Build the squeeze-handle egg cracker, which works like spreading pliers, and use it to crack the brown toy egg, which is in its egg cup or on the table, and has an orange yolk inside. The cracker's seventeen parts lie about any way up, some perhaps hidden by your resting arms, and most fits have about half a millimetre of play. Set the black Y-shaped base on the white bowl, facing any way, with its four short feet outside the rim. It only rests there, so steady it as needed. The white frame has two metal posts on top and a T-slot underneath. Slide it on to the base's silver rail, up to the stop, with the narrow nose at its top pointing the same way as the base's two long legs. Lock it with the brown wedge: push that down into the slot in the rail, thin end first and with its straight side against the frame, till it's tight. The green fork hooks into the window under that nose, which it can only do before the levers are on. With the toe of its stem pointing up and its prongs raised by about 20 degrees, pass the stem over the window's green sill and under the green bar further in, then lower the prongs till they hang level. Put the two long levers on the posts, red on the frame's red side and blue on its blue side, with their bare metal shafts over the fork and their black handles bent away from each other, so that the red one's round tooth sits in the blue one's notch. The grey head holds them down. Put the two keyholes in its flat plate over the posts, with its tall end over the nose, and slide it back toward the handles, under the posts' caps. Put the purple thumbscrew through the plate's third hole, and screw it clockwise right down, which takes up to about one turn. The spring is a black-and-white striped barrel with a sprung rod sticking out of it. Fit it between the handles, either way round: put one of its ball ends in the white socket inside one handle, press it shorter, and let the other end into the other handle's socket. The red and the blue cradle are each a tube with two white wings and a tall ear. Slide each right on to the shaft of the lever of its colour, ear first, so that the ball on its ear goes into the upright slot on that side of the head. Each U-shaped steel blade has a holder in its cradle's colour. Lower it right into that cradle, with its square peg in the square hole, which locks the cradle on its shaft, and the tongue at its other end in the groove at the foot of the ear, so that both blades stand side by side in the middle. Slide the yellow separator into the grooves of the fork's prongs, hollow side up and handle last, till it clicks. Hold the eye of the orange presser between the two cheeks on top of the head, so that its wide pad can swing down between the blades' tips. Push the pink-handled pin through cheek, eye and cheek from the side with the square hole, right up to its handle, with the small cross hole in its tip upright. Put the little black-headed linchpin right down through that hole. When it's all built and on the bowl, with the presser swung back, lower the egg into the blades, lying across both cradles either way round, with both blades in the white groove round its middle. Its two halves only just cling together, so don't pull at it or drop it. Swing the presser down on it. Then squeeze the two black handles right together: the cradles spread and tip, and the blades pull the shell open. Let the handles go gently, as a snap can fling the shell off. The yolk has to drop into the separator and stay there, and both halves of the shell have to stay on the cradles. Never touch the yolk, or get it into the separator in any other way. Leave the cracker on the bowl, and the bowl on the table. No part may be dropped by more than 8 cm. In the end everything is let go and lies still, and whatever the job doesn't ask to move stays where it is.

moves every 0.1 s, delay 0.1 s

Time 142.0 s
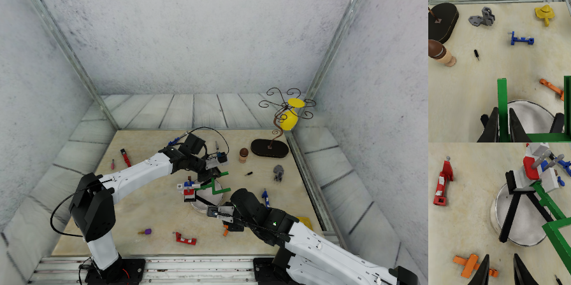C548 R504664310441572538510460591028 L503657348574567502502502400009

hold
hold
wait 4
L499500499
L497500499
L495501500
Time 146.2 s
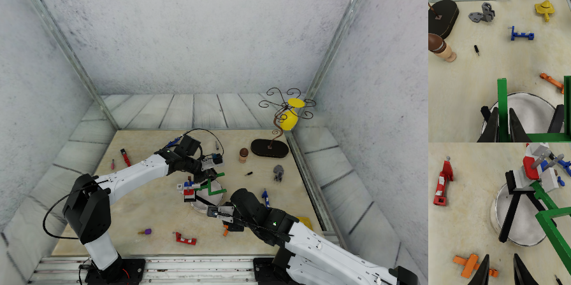C548 R504664310441572538510460591028 L499659348574567503502502400009

L492503499
L495502499
L497501499
hold
hold
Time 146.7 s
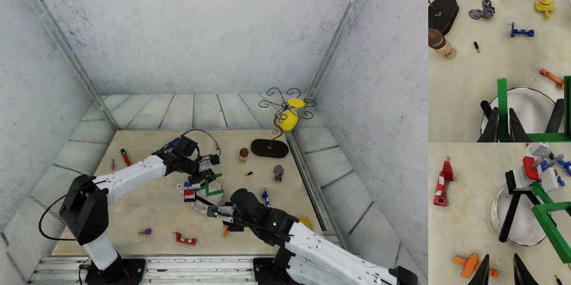C548 R504664310441572538510460591028 L496660348574567503502502400009

hold
L497502499
L494503499
L492504499
L493503499
L496502499
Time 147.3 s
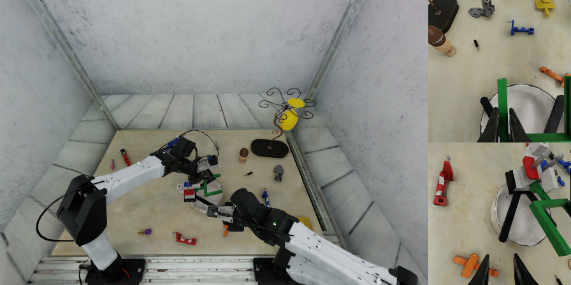C548 R504664310441572538510460591028 L494661348574567503502502400009

hold
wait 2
L501503499500500504491
L502506499499500508491
L502508500499500511491
L502511502499499514491
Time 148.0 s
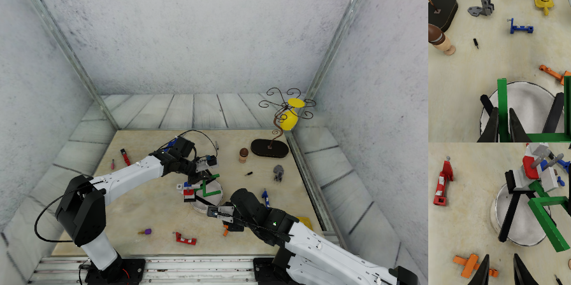C548 R504664310441572538510460591028 L493661347574568502501502400009

L503518502499499516491
L504518503499499516491
L503517503499499516491
L502517503499498516491
L501516503499498516491
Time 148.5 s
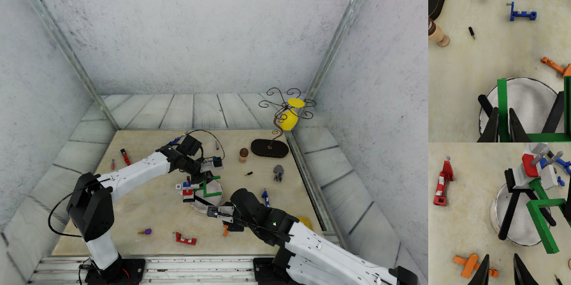C548 R504664310441572538510460591028 L495663347563577501500501400009

L501516503499498516491
L501516503499498516491
L500515503500499516491
L499512502500499512491
L498509502500499509491
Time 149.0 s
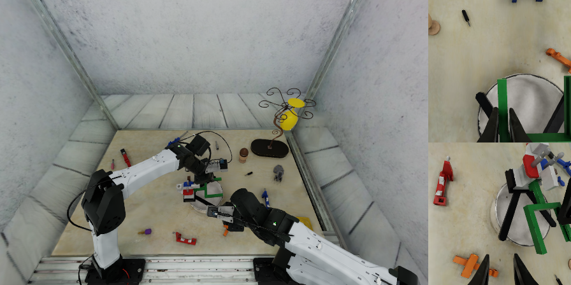C548 R504664310441572538510460591028 L496667348552586500500500400009

L498507502500499507491
L499505503500499506491
L500505503501499505491
L500506503501499505491
L501506502501499505491
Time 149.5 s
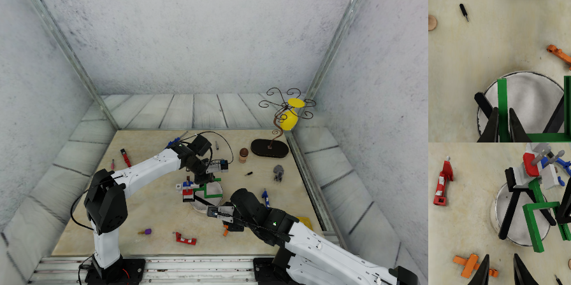C548 R504664310441572538510460591028 L495667348549587500501500400009

L501506502500499504491
L501506502500499504491
L501506502500499504491
L501505502500499504491
L501506502500499504491
L501506502500499504491
L501506502500499504491
L501506502500499504491
L501506502500499504491
L501505502500499504491
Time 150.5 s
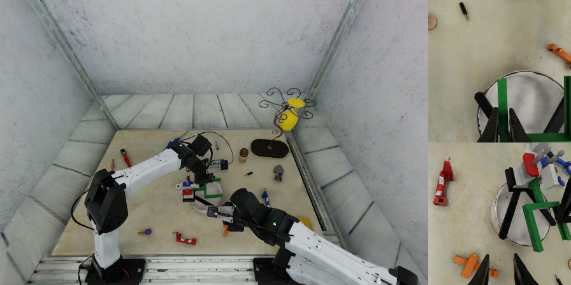C548 R504664310441572538510460591028 L495668348548588500501500400009

L501502502
hold
hold
hold
hold
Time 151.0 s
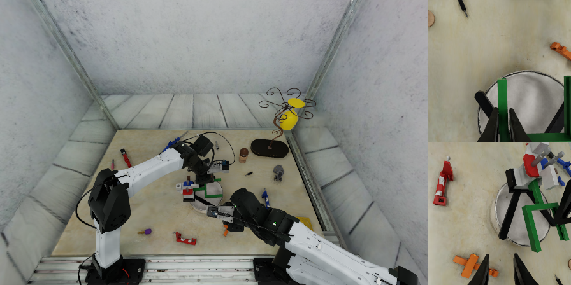C548 R504664310441572538510460591028 L496668348546589501501500400009

L500500500500499500514
L500501500500500500511
L500501500500500500508
hold
L499502499
